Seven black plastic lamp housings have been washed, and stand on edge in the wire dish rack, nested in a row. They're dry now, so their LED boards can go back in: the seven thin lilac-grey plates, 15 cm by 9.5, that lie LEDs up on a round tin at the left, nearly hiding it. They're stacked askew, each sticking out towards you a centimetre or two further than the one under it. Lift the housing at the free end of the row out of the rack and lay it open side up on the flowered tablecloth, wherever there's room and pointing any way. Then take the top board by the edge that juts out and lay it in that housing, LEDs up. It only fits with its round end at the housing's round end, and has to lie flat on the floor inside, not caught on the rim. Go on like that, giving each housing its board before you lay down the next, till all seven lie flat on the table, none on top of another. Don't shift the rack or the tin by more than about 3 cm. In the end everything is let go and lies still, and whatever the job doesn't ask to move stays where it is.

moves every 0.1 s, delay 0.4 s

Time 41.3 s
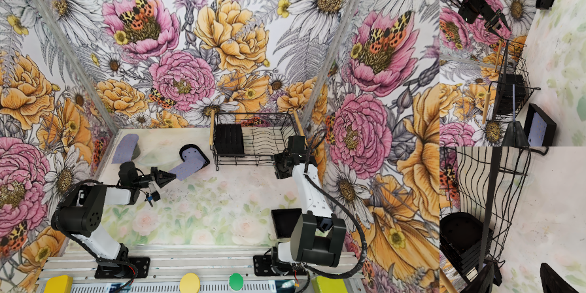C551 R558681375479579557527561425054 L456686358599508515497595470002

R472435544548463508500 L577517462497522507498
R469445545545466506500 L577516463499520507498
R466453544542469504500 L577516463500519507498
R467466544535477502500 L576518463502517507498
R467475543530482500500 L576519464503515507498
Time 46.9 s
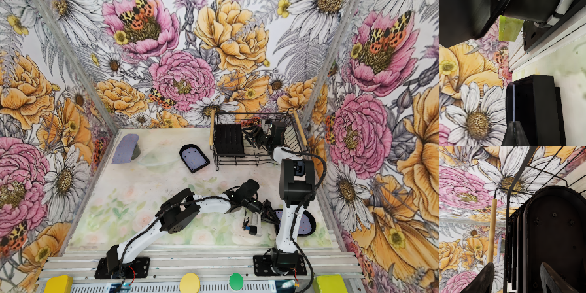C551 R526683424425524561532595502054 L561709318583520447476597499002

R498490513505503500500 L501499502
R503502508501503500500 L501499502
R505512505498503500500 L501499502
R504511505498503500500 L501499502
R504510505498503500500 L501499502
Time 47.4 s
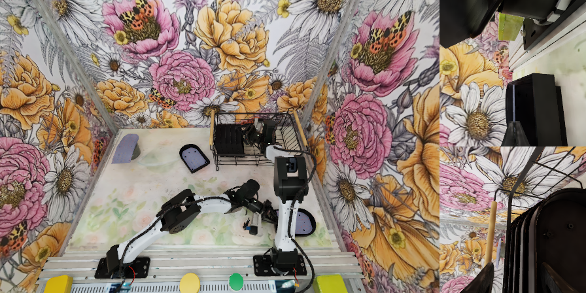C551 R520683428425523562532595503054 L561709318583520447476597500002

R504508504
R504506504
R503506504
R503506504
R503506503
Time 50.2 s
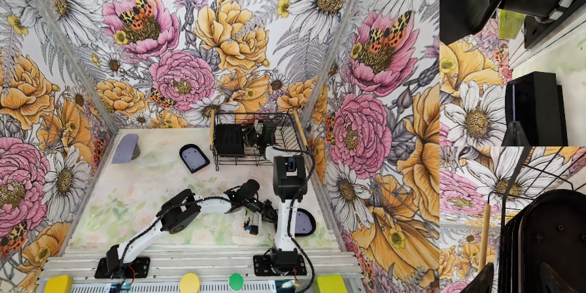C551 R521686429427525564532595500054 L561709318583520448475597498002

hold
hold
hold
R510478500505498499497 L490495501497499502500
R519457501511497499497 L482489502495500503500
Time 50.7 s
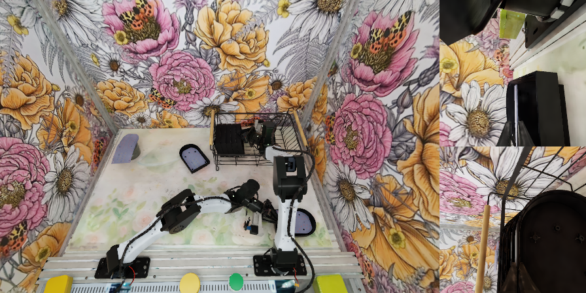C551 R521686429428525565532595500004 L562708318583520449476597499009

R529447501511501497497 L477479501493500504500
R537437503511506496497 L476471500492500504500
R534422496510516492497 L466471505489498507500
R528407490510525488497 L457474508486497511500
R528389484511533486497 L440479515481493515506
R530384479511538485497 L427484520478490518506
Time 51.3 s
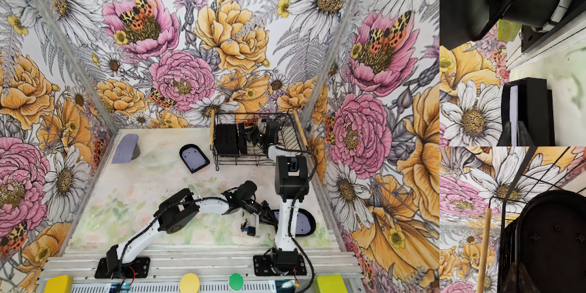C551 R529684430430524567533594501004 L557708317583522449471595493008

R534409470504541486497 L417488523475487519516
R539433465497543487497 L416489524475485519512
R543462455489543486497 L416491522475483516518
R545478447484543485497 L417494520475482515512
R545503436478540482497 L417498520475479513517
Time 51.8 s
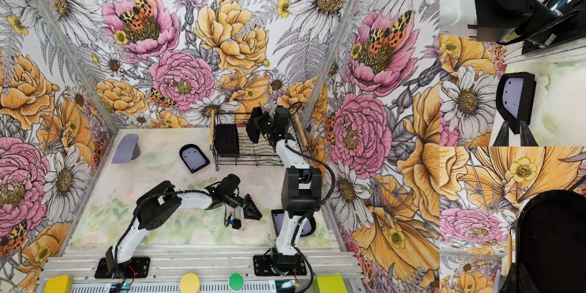C551 R539650426462524589546589496004 L533702324586527456458585470019

R544519429473537479497 L418499523477477511511
R542532424470533477497 L419499522478475509513
R540541420467530475497 L420499523479473507507
R536553420463525474497 L421499523481472504505
R534560421461521472497 L421501523482470503500
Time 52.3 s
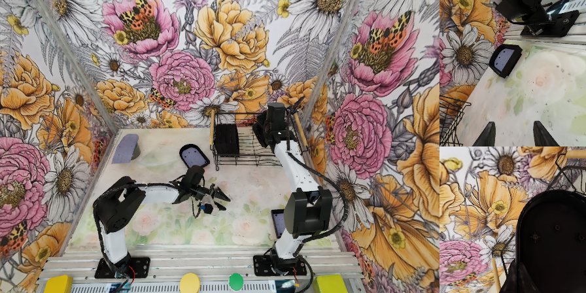C551 R551647409511546588552573456004 L500698335591533477460566437046

R528564427460515473497 L421502523484469501500
R523567432460510473497 L421502523486468500500
R512570452464502480497 L421501524489467499500
R503573469469497486497 L422500525492467498500
R499561485478495491497 L421500523494466498500
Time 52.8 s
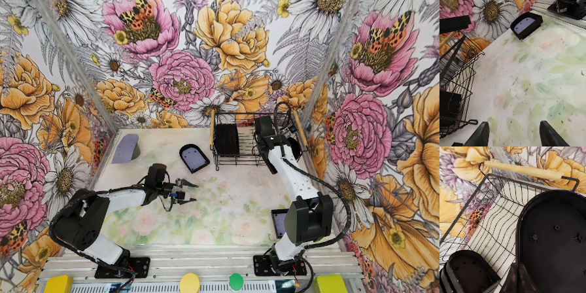C551 R560669385546569555552529420004 L467695348593534510490552415054

R496549494486494495497 L421500521496466498500
R497535498493495497497 L419500519498466499500
R498529498497497498497 L418499518500467499500
R499517496498498498497 L417499516502467501500
R500508495498499498497 L417497514503468503500
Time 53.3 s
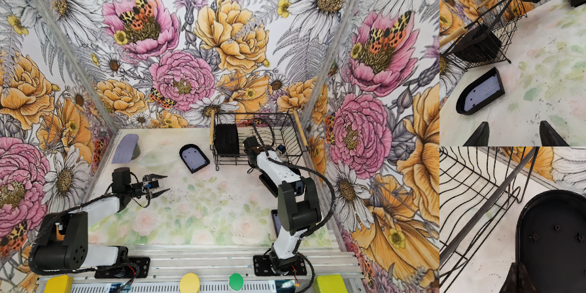C551 R561698374556577529555491417004 L433693359579534551533546418054

R500500495497499497497 L414494516506469506500
R501499493496499497497 L411490519509470509500
R502499491495499497497 L419493519511474513500
R502499491495499497497 L427494519511478516500
R502499491495499497497 L442495519512485519500
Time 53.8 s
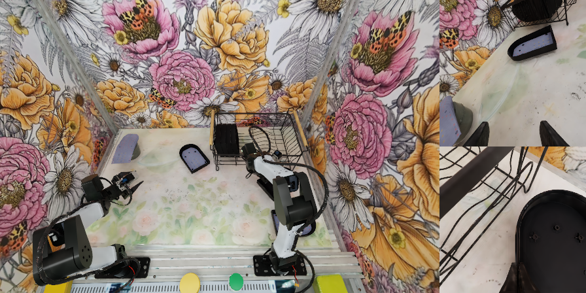C551 R560705376555578531556493418004 L399692365547533582565550443054

R503499491495499496497 L452494519513489522500
R503499491495499496497 L469496521513495523500
R503499491495499496497 L481498522513498524500
R503499491495499497497 L491498522512501523500
R503499491495500497497 L498497521511503521500
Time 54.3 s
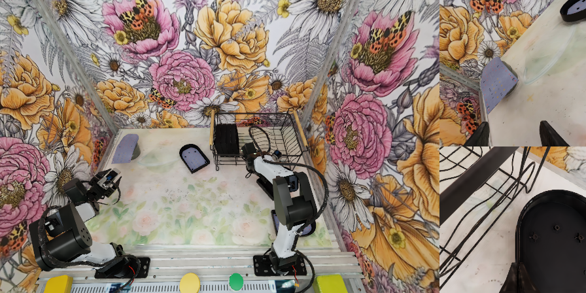C551 R559705376554578532557494418004 L374693370518529594569564467054

R503499491495500497497 L500494515509503516500
R503499491496500497497 L497492510507502511500
R503499492496500497497 L495493507505500508500
R503499492496500497497 L496496506503500505500
R503499491496500497497 L496498505502500504500
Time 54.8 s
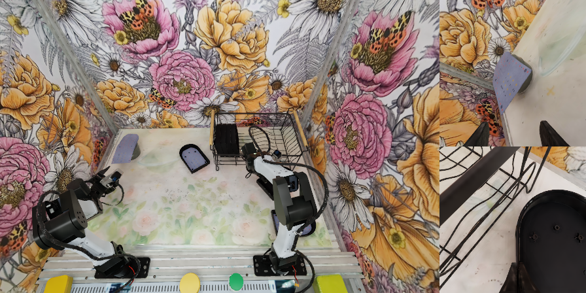C551 R559705376554578532557493418004 L372696376513524596554580473054

R503499491496500497497 L496500504501500503500
R503499491496500497497 L496500504
R503499491496500497497 L496500504
R503499491495500497497 L497500504
R503499492496500497497 L497500504
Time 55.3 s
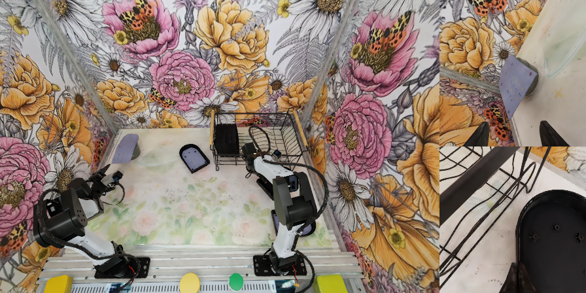C551 R559705376554578532557493418004 L371694377513521597550583476054

R503498494497500497497 L497500504
R503498496498500497497 L497500504
R502498496498500497497 L497500504
R503498496 L497501504
R503498497 L498502502
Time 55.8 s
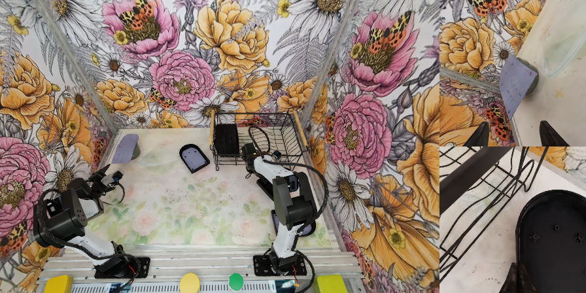C551 R559706375555578530557491418004 L371694377513521597550583476054

R503497497
R503497497
R503497497
R503497498
R503497498
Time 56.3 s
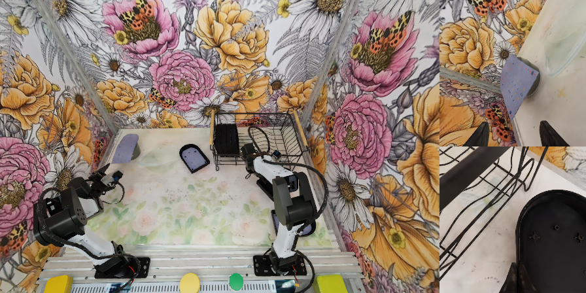C551 R559706375555578530557491419004 L371695378512521597549584476054

R503497499
R503497499
R503497499
R504497501506502498497 L500502504501500504500
R506498503512503497497 L501504507503501507500
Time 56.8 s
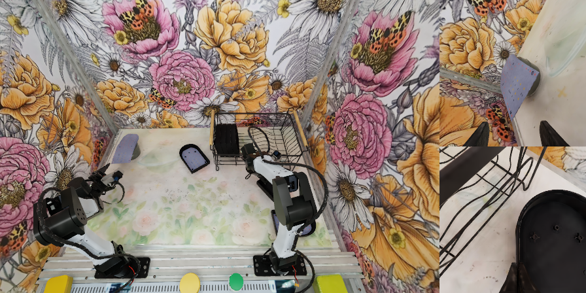C551 R559706374555578529558490419004 L371695378512521597548584476054

R506509502511503497497 L501506514506501513500
R505514504510503497497 L502506518509502519500
R503510507509502498497 L501502521511502523500
R502509508508502498497 L500498522513501526500
R502506506505502498497 L500493519512501524500
R502502505504502498497 L500492516511500521500
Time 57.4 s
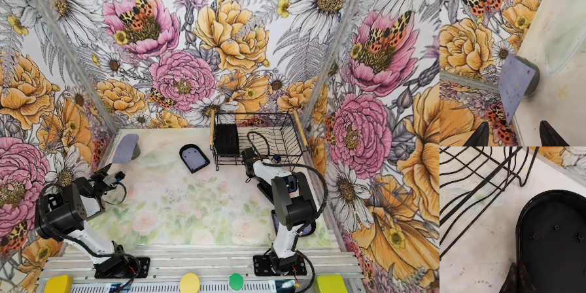C551 R560711372557576531557491418004 L371699381512520597540589477054

R501502501501501499497 L499492512509500517500
R500503497499500500497 L499494511508500515500
R500503497 L500497509506500513500
R500503497 L501498508505500511500
R500503497 L502498505504500508500
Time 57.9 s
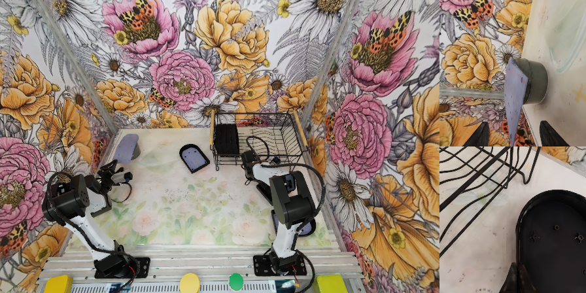C551 R560714374557575534556495417004 L372700388511512599515598487054

R501503497 L501498503503500505500
R501503497
R501503497
R500502498
R500502498
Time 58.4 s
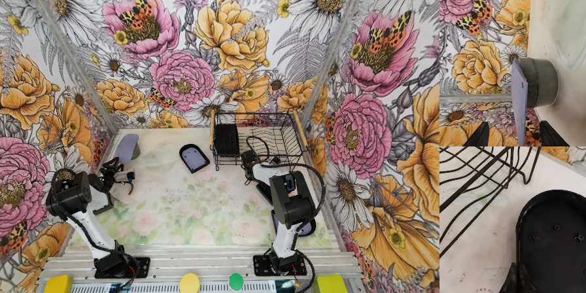C551 R560714374557575533556494417004 L372700391510508599503600492054

hold
hold
hold
hold
hold
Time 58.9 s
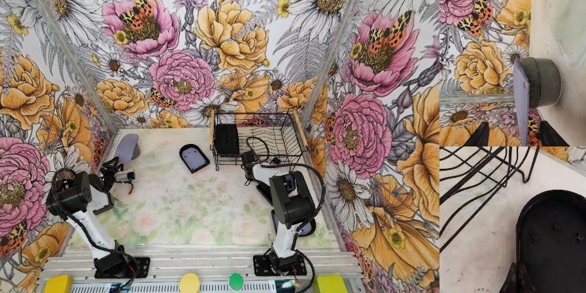C551 R560714373557575533556494418004 L372699392510507599501600493054

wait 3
R500500500500500500519 L500500500500500499460
R500500501500500500519 L500501499500500499460
R500500500500500500514 L500500499500500499464
L500500500500500499484
hold
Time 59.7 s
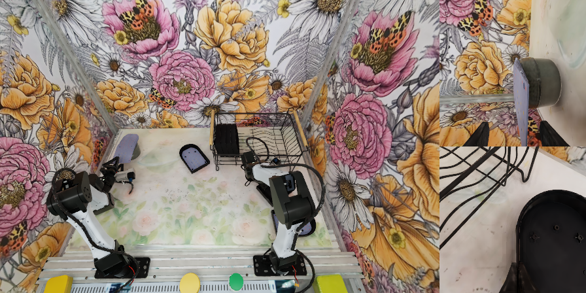C551 R560714373557575533556494418008 L372699392510507599501600493036

hold
hold
hold
R497485502502501500500 L500488499501500498498
R494469504505502501500 L500477499503500497498
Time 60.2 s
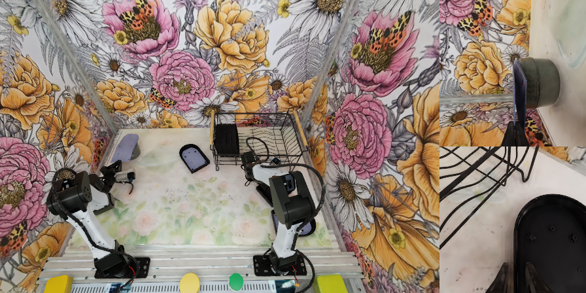C551 R560714373557575533556494418021 L372700392510507599501600493002

R491455503505502501500 L500472491503500497498
R491442501506502501500 L501467483503500497498
R489437498506498512505 L525464480503506498498
R487439494504495522505 L547467480502511499498
R483444499507490532515 L566469482503515501498
R478449507511486538513 L579472483504517503498
R476459511513482539518 L581475481505517504498
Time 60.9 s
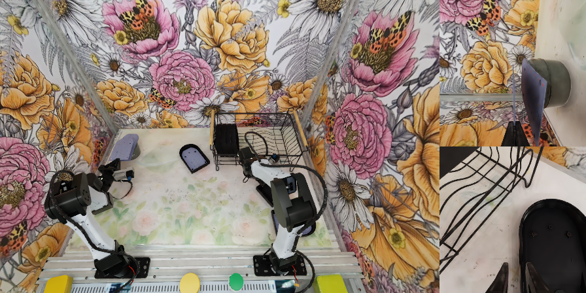C551 R556703374555576536556498417023 L373692389510503599504600496002

R471465515515479539512 L578476479505516504498
R470461523520476538511 L575477478506516504498
R469456528524475537505 L574477477507516504498
R471448531529474535500 L574474478509516503498
R472441533532473533500 L574469480510516503498
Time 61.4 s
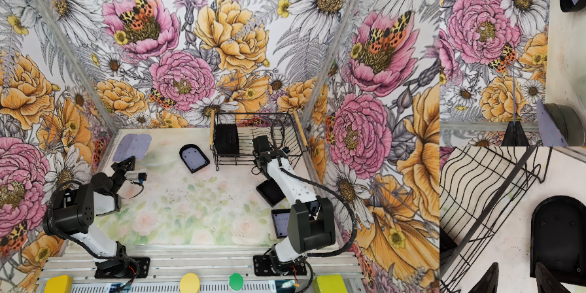C551 R552687374517586548558530425049 L404681384534498594502600502002

R474441533534471531500 L574472478509515502498
R475441533535470529500 L573474477508515502498
R475438536537468526500 L574479478505515502498
R476436538538467523500 L573484479503514502498
R471450541535468519500 L573489479501513502498
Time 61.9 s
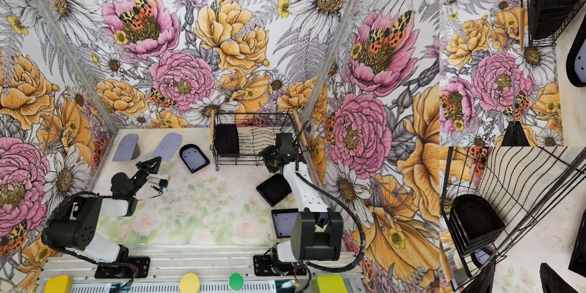C551 R547677383472571565550569447053 L439672375560491579501599511002

R469458543533470515500 L574494478499512503498
R469469545528478509500 L575504480495511505498
R472478545524485505500 L575511481493510507498
R474481536520490502500 L575517483490508509498
R480482530517494500500 L574521483488507510498
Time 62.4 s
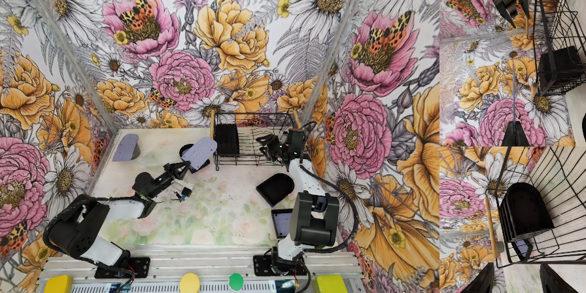C551 R540671398437538567535592481053 L474666364579489560504599514002

R489476520515496500500 L574526483487506511498
R495471513514497500500 L573530484487505512498
R498477506511498500500 L571535485487503513498
R499487502508498500500 L570538486487501514498
R499488501507498500500 L561537490489499513498
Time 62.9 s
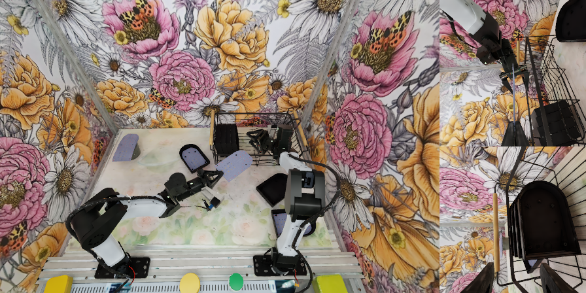C551 R532677410429530564532594492053 L508672353589502545497600502002

R498488501507497500500 L554536494490498512498
R498488501507497500500 L540535500493497510498
R498487501507497500500 L533533504495497508498
R498487501507497500500 L522526510497497503498
R498487501507497500500 L516519515499498500498
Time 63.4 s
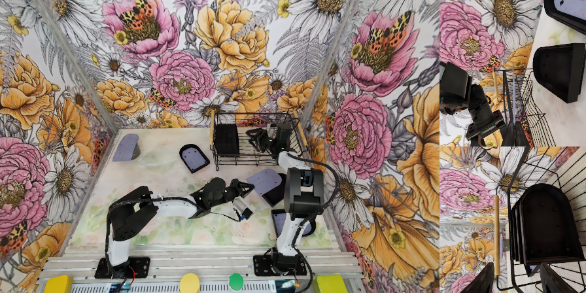C551 R532676411429529565532594493053 L538686345590522537481598489002

R498487501507497500500 L508506513
R498487501507497500500 L504494509501500497498
R498488501507497500500 L502485508502500495498
R498489500506497500500 L501483508502500495498
R498492499504498500500 L501483508502500495498
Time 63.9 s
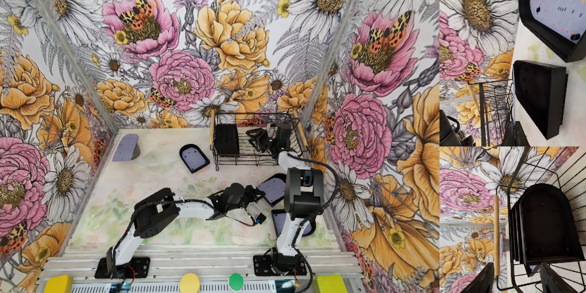C551 R532676411429529565532594493053 L548700346587531537473595484002

R499494499503498500500 L501483507502500495498
R499495499503498500500 L502483507502500495498
R499495499502498500500 L502483507502500495498
R499495499 L502483507502500495498
R499496499 L502483507502500495498
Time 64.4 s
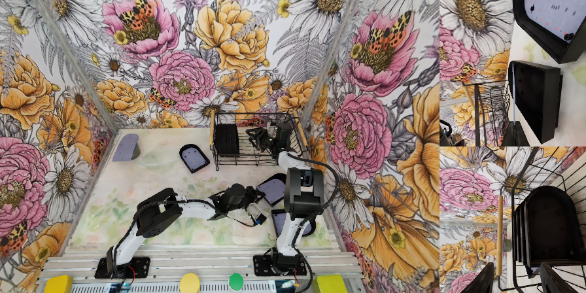C551 R532674412429526565532595497053 L548701346587531537473595483002

R499496499 L501483507502500495498
R499496499 L501484506502500496498
R499496499 L501488504501500497498
R499496499 L501490501
R500496499 L501491501
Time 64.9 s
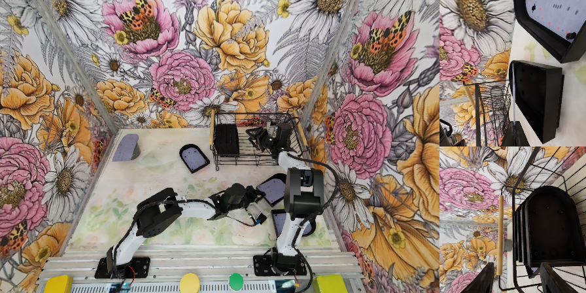C551 R532674412429526565532595497053 L548700347588530538474595484002

R500496500 L501492500
R501497500 L501492501
R501497500 L501492501
R501497501 L501492500
R501497501 L501492500
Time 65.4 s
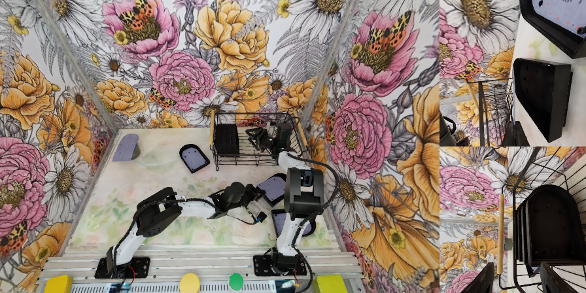C551 R531674411428526564532595498053 L548699348588529538475596484002

R501497501 L501492500
R501497501 L501492501
R501497501 L501492501
R501497501 L501492500
R501497501 L500493500
R501497501 L500493500
R501497501 L500493500
R500497501 L500494500
R500497500 L500494500
L500494500
L500493500
L500494500
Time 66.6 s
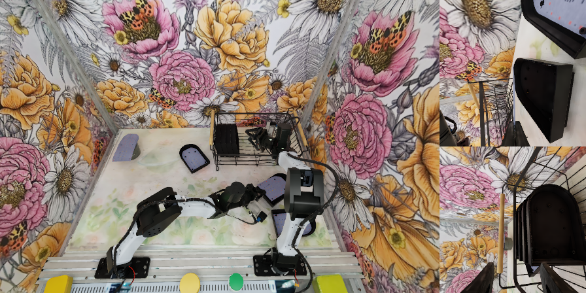C551 R531673411427525564532595499053 L548699348588529538475596484002

L500494500
L500494500
R498497509502501499500 L503499505502499497498
R496496519504503499500 L505504509503497496498
R490506530504503499500 L509512513503496495498
R482521537502503499500 L511522515502496496498
R475532539 L510526514501496498498
R473533538499503500500 L509522513501497499498
R477522532500504500500 L508515509
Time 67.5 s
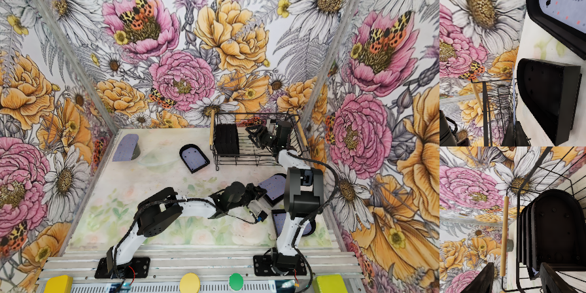C551 R531670415428523566533594504053 L550698349589524539480597486002

R480512526501504500500 L509510507501500499498
R483505519502504501500 L505507505
R484504516502504501500 L502506503
R490505511500504501500 L500509501500499501498
R495506508499504501500 L500511500499499502498
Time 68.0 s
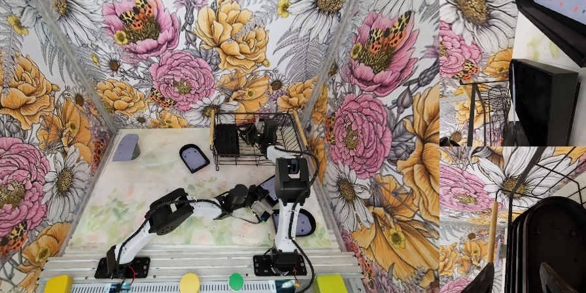C551 R520682427427525564534594503053 L555706352589523540481597486002

R499514502497502501500 L500511500
R499521498495501501500 L500511500
R499521498495501500500 L500510500
R499520498495501500500 L500510500
R499520498495501500500 L500510500
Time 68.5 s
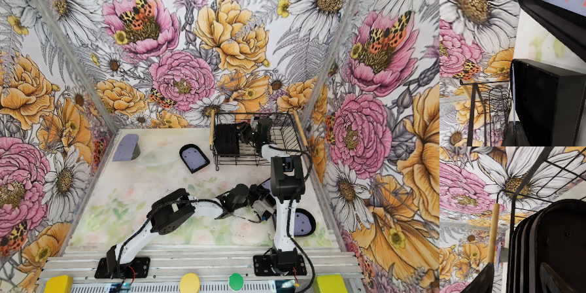C551 R515682430428523565534594504053 L555706353589523541481597486002

R499520498495501500500 L500510500
R499520498495501500500 L500510500
R499520498495501500500 L500509500
R499518498495501500500 L500506500
R499513498496501501500
R499506499
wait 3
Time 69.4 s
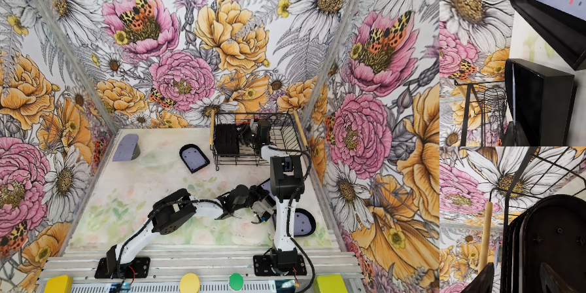C551 R515686429428526564534594500053 L555709353588524541480597486002

hold
hold
R500498501
R500498501
R501498501
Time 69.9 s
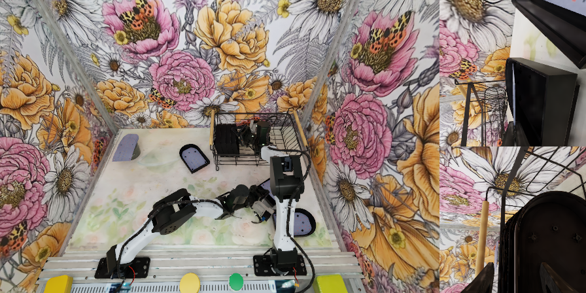C551 R515687429428526564533594499053 L555709353588524541480597486002

hold
R500498500501500499460 L500501500500500501514
R500498500501500499460 L500501500500500501508
R500498500501500500466 L500500500500500500505
R500498500501500500486
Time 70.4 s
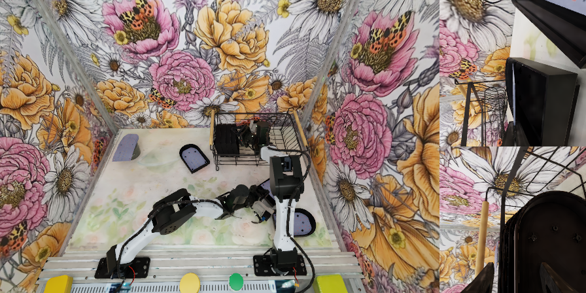C551 R515687429428526565533594499053 L555709353588524541480597486002

L499502500
L499502499
L499502499
R512480502504500499497 L493495494498500499500
R524461504509500498497 L487488488496499498500
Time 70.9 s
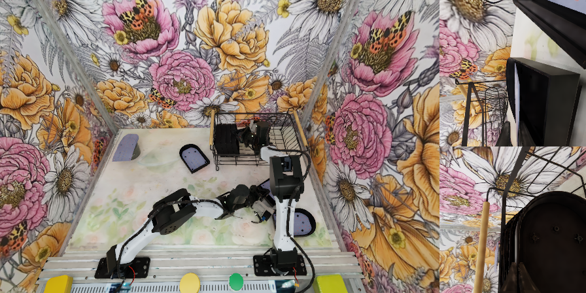C551 R515687429428525565533594499004 L555708354588524542481597486010

R532451504510504497497 L480483485494498497500
R538441504510507495497 L479469483494498495500
R529420496511517492497 L466470489490499498500
R517402489513524489497 L454473496487499500500
R510387478513532488497 L434480501482499502506
R507388469511537488497 L419487507479499504506
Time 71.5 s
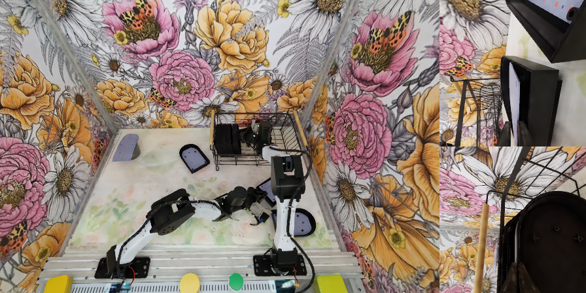C551 R521686430430527567534594498004 L550710351587527542480596480009

R512408457504541488497 L410493509477498504516
R520428449497544488497 L409496505476498504513
R526465437487543485497 L412499499475498502518
R528489427481542482497 L413501495475497501512
R528519417474536477497 L414503494476496499516
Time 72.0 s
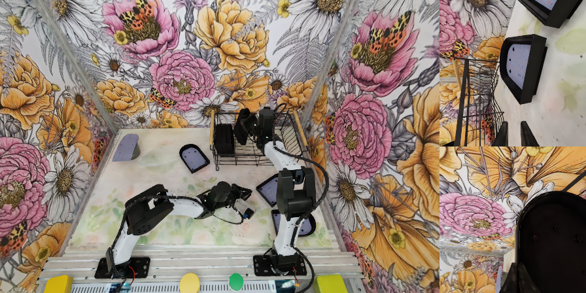C551 R521650422460524588546589497004 L526703353584537541480590460020

R528540411470532473497 L414504494476494498511
R527550412469525472497 L415504493477493495512
R525554413470520473497 L416504493478491494507
R524560416470516472497 L418504492480490492505
R522563418470513472497 L420503491481489491500
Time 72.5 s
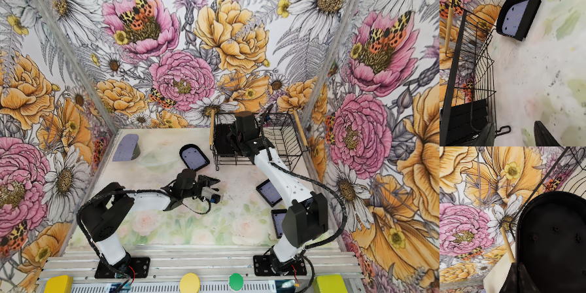C551 R520650396503549587557570458004 L490700359579546541489577437048

R523562420471511472497 L422503491483487490500
R523563422471509471497 L423502491485486489500
R525560426472509471497 L425502491487485488500
R524553430474509473497 L426502491489484487500
R522544443480508478497 L428502491491484487500
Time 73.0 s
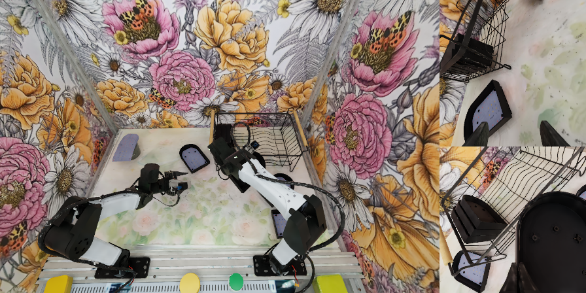C551 R519675366530573562567530432004 L453697365572546552514564424055

R520538454485508483497 L429501491493484488500
R519531469490507489497 L428495496498484490500
R518527479494505492497 L426489502503484492500
R515514487496504493497 L426489503506486495500
R512504492497502494497 L425489505509487499500
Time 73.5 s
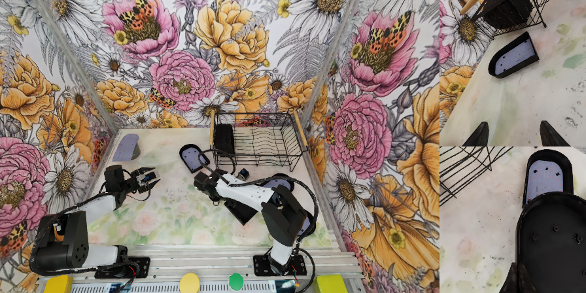C551 R519700343550577538566494425003 L417694370557541571546555431055

R507493497498501495497 L432494505511490503500
R504487499499501496497 L439496506513493507500
R506487498499501496497 L454499510514496513500
R507488497498501495497 L463500513515498517500
R510490495497501494497 L482501515515502520500
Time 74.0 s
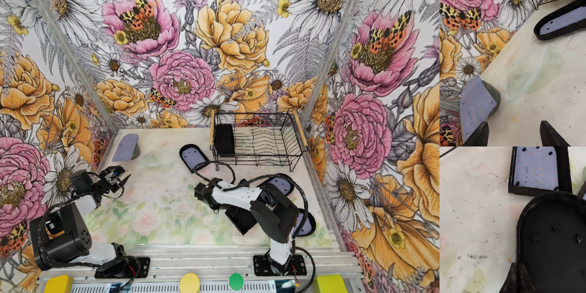C551 R520708340552578535563492423003 L382691373534534587567556452055

R511490495497500493497 L493502516515504521500
R511489495497500493497 L502502514513505520500
R511489495497500493497 L507501514512505519500
R511489494497500493497 L507499509509504514500
R511489495497500493497 L504498504506503509500
